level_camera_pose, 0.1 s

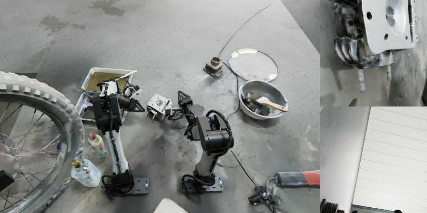R 103 804 612, -33 1 94, -21 -98 -6, 33. L -108 878 563, 80 60 -7, 51 -74 -45, 34. Camera 968, 0 83 56, 100 1 0
R526701403467501594479402494033 L473720391580560493551426455034

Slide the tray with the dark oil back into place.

R525698403466496594478403488034 L471713393579561501551434446034
